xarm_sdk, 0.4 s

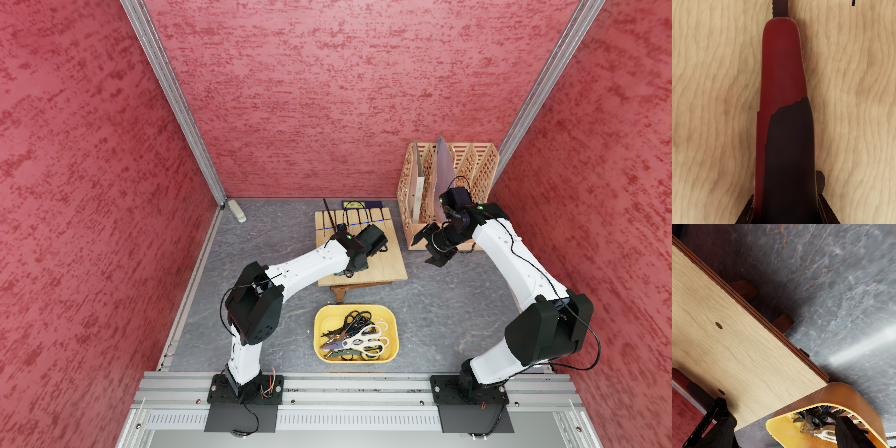R 325 -191 209, 21 35 -91, -68 -62 -39, 57. L 330 29 136, 47 7 -88, 23 -97 4, 31. Camera -121 62 885, 63 0 -77, 0 -100 0
right.set_servo_cartesian([324.6, -190.5, 209.3, -156.9, 6.3, -45.2])
right.set_gripper_position(524)
left.set_servo_cartesian([329.9, 28.5, 136.4, 177.3, -28.4, 14.7])
left.set_gripper_position(281)

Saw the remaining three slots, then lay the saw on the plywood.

right.set_servo_cartesian([324.8, -190.5, 208.3, -157.0, 6.4, -45.3])
right.set_gripper_position(529)
left.set_servo_cartesian([332.5, 36.5, 135.6, 180.5, -31.2, 14.0])
left.set_gripper_position(0)
